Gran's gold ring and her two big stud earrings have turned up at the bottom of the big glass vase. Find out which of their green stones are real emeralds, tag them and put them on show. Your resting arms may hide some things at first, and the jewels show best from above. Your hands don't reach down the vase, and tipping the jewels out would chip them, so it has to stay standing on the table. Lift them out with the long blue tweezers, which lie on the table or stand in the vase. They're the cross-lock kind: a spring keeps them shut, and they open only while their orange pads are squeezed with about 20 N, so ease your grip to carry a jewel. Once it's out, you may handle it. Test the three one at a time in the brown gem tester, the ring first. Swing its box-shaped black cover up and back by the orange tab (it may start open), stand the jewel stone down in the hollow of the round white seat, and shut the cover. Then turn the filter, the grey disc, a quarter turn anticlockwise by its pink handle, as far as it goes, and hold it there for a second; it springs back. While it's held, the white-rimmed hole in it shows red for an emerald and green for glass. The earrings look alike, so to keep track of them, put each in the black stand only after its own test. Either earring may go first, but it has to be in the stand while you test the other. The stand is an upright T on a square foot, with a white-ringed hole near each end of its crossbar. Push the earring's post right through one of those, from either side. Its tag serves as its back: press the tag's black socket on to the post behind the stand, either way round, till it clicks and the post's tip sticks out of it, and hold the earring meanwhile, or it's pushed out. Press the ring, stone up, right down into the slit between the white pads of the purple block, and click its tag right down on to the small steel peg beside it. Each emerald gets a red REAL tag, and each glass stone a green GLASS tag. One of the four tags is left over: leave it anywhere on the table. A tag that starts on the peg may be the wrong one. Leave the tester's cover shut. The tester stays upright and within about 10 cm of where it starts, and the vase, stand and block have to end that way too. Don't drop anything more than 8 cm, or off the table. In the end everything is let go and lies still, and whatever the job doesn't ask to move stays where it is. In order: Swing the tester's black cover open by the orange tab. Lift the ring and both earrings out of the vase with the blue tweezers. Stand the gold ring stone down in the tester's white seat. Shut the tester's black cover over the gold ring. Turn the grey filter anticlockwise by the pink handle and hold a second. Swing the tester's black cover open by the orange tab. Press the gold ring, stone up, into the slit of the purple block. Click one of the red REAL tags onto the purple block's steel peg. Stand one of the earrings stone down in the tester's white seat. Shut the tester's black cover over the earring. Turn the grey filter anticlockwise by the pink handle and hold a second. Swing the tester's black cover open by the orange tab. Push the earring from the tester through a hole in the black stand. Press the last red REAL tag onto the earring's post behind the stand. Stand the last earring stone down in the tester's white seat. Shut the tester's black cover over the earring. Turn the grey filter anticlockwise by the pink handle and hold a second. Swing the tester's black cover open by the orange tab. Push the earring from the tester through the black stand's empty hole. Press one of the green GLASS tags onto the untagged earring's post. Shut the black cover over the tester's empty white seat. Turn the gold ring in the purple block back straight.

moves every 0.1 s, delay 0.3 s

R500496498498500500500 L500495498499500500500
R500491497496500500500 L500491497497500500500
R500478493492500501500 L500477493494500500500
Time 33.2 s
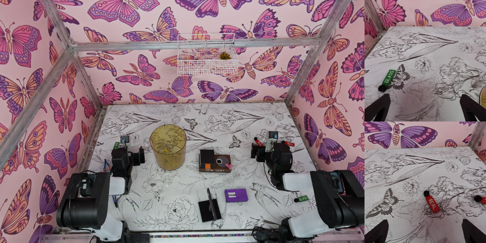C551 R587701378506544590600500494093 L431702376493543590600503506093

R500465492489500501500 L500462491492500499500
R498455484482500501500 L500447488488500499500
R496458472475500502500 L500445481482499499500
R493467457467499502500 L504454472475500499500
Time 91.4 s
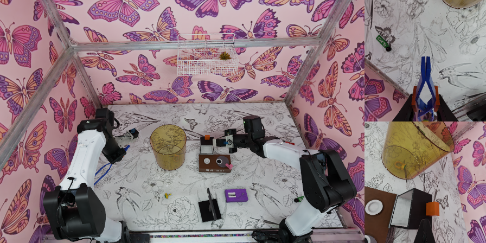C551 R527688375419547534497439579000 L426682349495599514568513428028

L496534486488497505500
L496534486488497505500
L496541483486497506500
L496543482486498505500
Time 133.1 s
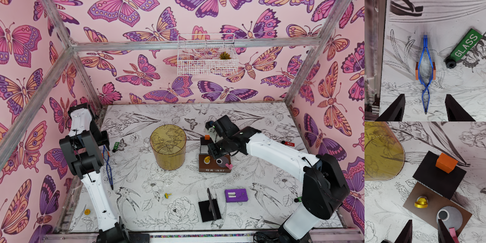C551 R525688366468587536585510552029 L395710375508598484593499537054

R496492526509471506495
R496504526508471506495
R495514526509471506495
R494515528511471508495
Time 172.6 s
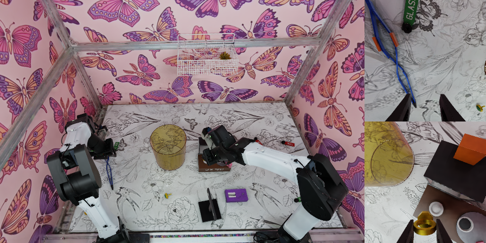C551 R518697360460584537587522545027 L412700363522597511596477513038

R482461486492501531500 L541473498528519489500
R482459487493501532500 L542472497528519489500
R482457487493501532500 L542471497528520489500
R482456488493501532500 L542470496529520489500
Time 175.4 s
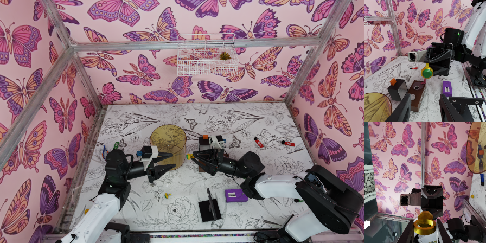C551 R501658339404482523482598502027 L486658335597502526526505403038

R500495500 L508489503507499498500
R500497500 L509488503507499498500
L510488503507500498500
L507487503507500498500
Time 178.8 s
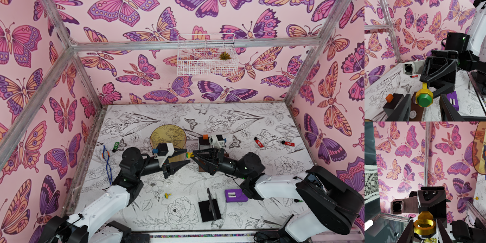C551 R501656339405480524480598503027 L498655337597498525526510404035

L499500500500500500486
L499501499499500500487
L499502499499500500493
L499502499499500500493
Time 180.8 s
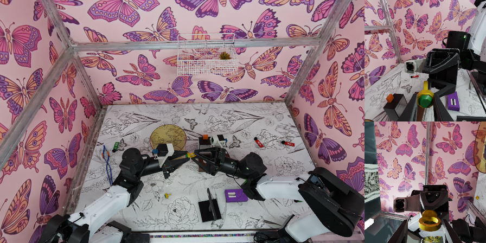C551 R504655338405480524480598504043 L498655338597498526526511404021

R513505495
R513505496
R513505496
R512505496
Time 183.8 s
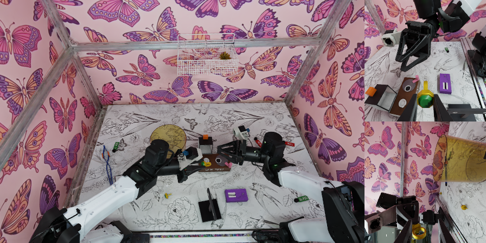C551 R529666353403512522515598512032 L514666333591535520517511402021

R522532506498493481500 L516530495495500521490
R524533504498492480500 L516532496495499523490
R521528506498493483500 L515528496496500520490
R524529507499494481500 L516530493495501521490
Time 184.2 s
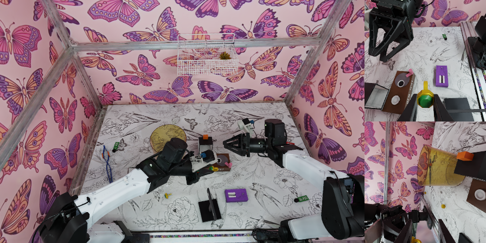C551 R535672358406528519532594516032 L520672332583552518514510402021

R526531506499493479500 L515532493495500523490
R522525506498494481500 L514528494496500520490
R525526509499494480500 L514530492495501521490
R527528508498494479500 L513533492494500524490
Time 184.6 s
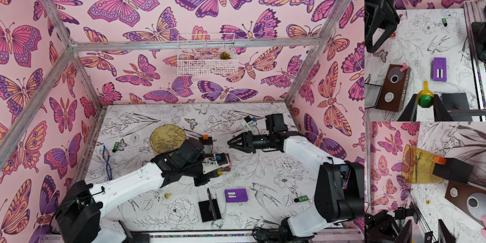C551 R542678364411542517544588519032 L526677330574566515512509401021

R524525507498495482500 L512528494495500520490
R527526508498495480500 L512531491494500522490
R528527509498494479500 L510534489493500524490
R524522508498494482500 L510528491494500521490
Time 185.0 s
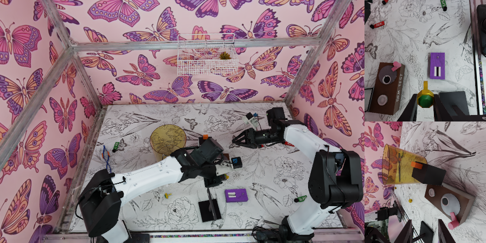C551 R549683370419557516559577523032 L534682329561578511508508401021

R527525510498495481500 L509532489493500523490
R529527510497495479500 L506535487493499525490
R525523508497495482500 L505530490494499522490
R528524510497495481500 L501536488494500521490
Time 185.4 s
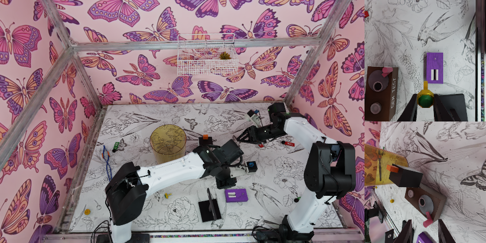C551 R558689376431571516572563528032 L541689327545589507505505400021

R531526510497495479500 L495539488494499520490
R526523508497495482500 L496533491495499516490
R528525510497495481500 L494531492496499512490
R531526511497495479500 L492526493496499509490
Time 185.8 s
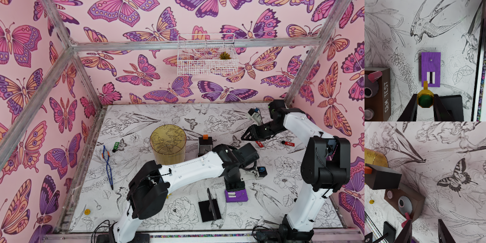C551 R565694382443580517580551531032 L546694326532595504504503400021

R527523509497496482500 L493521495497499507490
R529524510497496481500 L493520495497500506490
R529524510497495481500 L493520495497500506490
R527522512498495482500 L493519495497500506490
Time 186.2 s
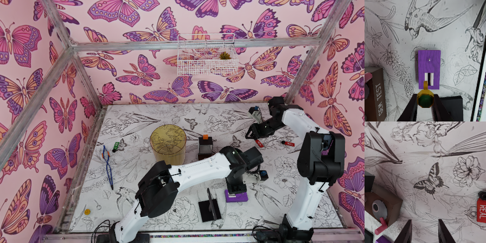C551 R573699388458589518587534535032 L546699325525597503504502400021

R525521509497496484500 L493519495497500506490
R522519506497496486500 L493519495497500506490
R520516507498497487500 L493519495497500506490
R517515506498497489500 L494517495498500506490
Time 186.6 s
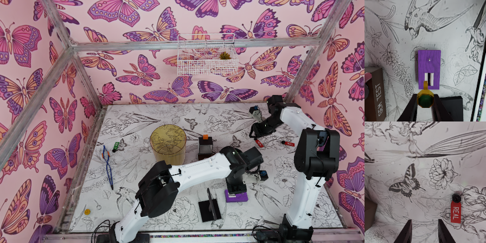C551 R580705393472594519591519538032 L546699325525597503504502400021

R514513504497497491500 L494512495498500505490
R511512503497497492500 L496506496499500503490
R510512502496498493500 L497501497
R510512501496498494500
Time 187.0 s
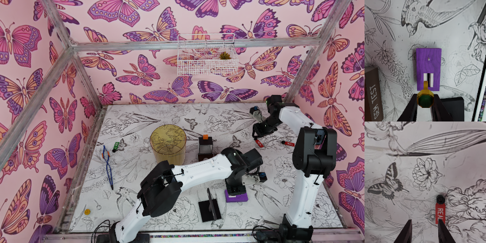C551 R585708396483596520591508540032 L545703325521598501504500400021

R509512501496498494500
R508512500496498494500 L501497500
R506510499496498496500 L501497501
R504509498496498497500 L501497500
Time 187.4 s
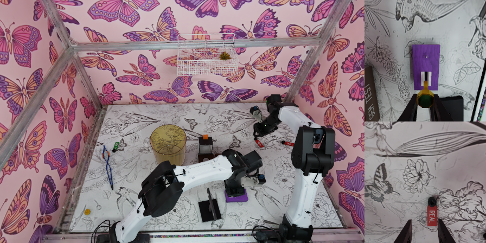C551 R588709398488597521591503541032 L544704324519598500504499400021

R503508497496498498500 L501497501
R502508497496498498500 L501497501
R502508496496499498500 L501497501
R502508496495499498500 L501498501
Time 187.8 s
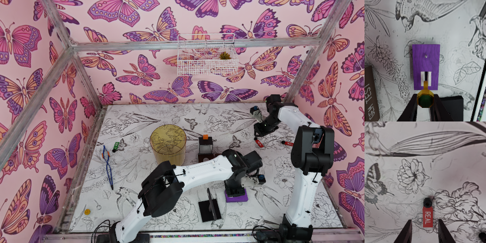C551 R589709399490597521591500541032 L544704324519598500504499400021

R501508495496499499500 L501497501
R500506495496499499500 L501497501
R500503494497499500500 L501498500
R500502496 L501498501
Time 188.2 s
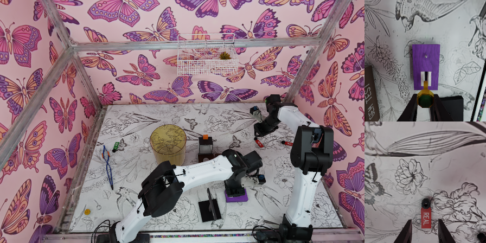C551 R589710399491597521591499542032 L544704324519598500504499400021

R499501498 L501498501
L501498500
L501498501
L501498501
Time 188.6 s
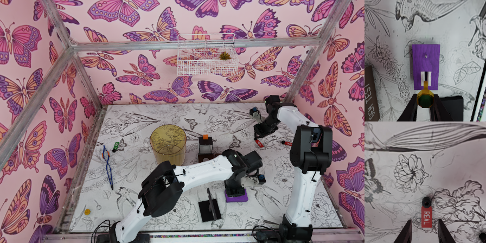C551 R590712398492598517590500543032 L544704324519598500504499400021

L501498501
L502500500
L502502500501501501490
L503505500
L503508499501501502490
L503510499
L503511499
L502513500
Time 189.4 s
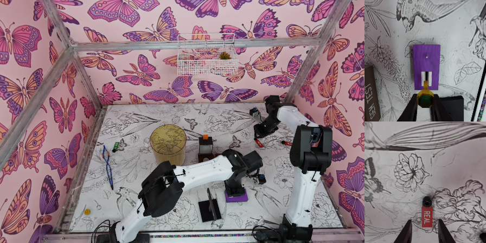C551 R590712398492598517590500543032 L545704324519598501504500400021

L502513500
L502513500
L502513500
L502513500
L501513500
L501511499
L501506499
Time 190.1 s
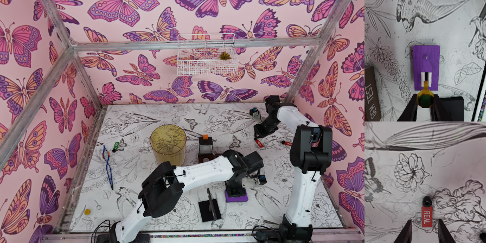C551 R590712398492598517590500543032 L545704324519598502504501400021

hold
hold
hold
hold
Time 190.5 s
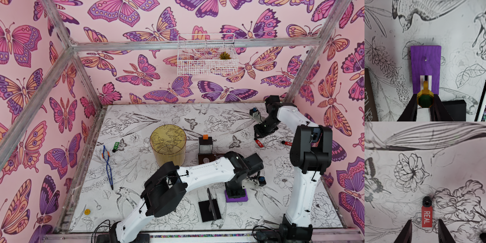C551 R590712398492598517590500543032 L545707324517598501504500400021

hold
L499501500501500501490
L499502500
L499503500502500500490
L499504501
L498506501
L499505500502500499490
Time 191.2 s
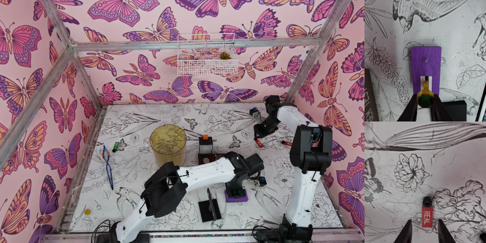C551 R589712398492598517590500543032 L545707324518598502504501400021

L499507500
L499507500
L499503501
L499503501
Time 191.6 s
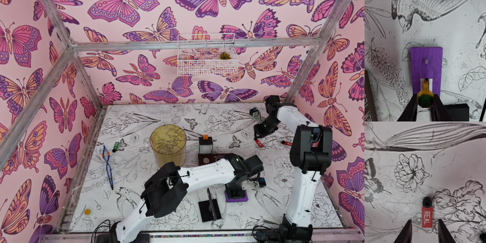C551 R589712398491598518590500543032 L545710323517598503503503400021

L499505500
L499505500
L499506500
L500505499
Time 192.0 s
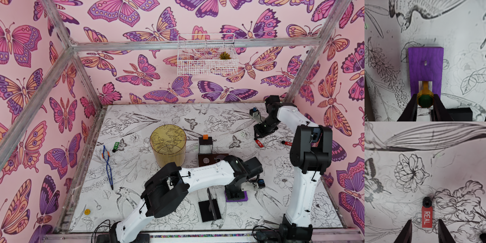C551 R589712398491598518590500543032 L545712324518598504503504400021

L499504499
L499503499
L499503499
L499503499
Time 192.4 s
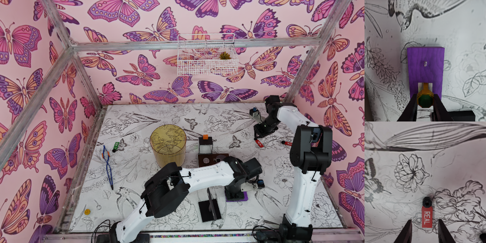C551 R589712398491598518590500543032 L545713324518598505503504400021

L499503499
L499503499
L499503499
L499503499
L499503499
L500503499
